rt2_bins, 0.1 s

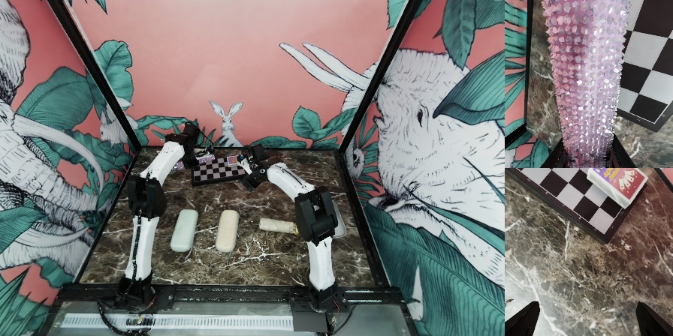R 456 -70 108, 42 24 -88, 71 -69 16, 90. L 552 227 105, 38 16 -91, -83 -37 -41, 36. Camera -119 -60 889, 63 -1 -77, 1 -100 1

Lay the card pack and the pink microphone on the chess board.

0 120 123 127 124 132 135 27 126 116 128 128 128 123 197
